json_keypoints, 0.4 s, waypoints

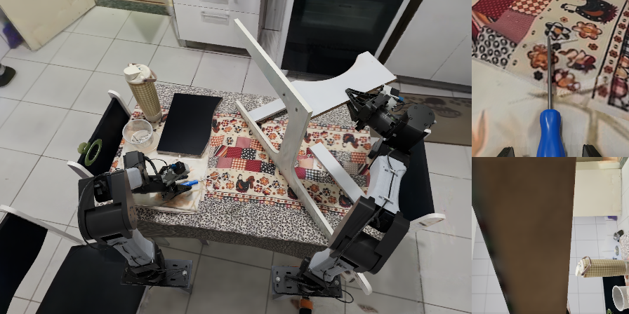R 435 -290 348, 75 66 3, 0 5 -100, 14. L 290 175 24, 33 -76 -56, -92 -40 0, 44. Camera -103 -14 925, 49 2 -87, 6 -100 1
{"right": {"points": [345.3, -369.8, 344.0, 435.0, -291.0, 365.0, 435.1, -289.4, 331.2]}, "left": {"points": [250.3, 265.9, 91.7, 260.6, 162.3, 23.9, 319.2, 187.8, 24.0]}}

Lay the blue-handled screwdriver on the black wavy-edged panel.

{"right": {"points": [345.2, -370.0, 343.9, 434.9, -291.1, 362.1, 435.0, -289.7, 333.9]}, "left": {"points": [250.2, 262.7, 84.7, 259.9, 158.9, 17.1, 318.9, 185.1, 16.2]}}
